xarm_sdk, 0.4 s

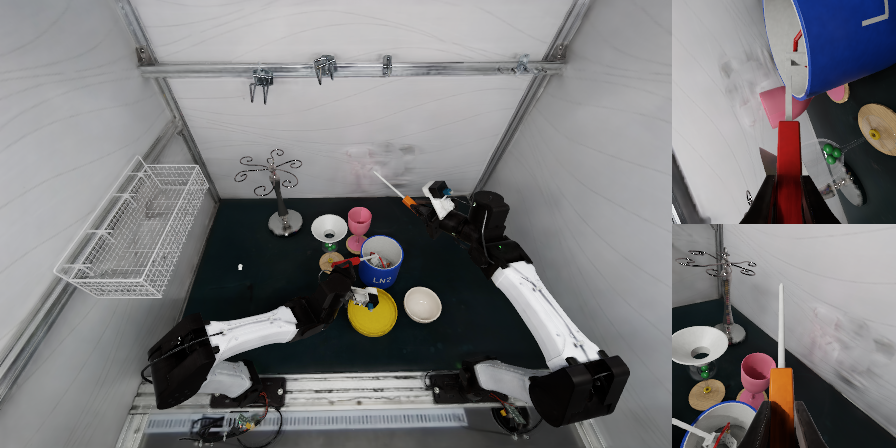R 374 -162 354, 76 61 -23, 65 -72 24, 18. L 287 26 189, 88 -35 -32, -19 36 -91, 18. Camera -131 64 888, 64 -1 -77, -2 -100 0
right.set_servo_cartesian([373.7, -161.7, 353.9, 133.8, -70.7, 86.4])
right.set_gripper_position(163)
left.set_servo_cartesian([287.0, 26.3, 188.9, -109.3, 14.3, -116.6])
left.set_gripper_position(163)

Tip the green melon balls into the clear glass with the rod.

right.set_servo_cartesian([373.7, -161.7, 354.2, 133.4, -70.7, 86.9])
right.set_gripper_position(0)
left.set_servo_cartesian([285.5, 34.6, 199.4, -109.8, 14.5, -116.1])
left.set_gripper_position(0)
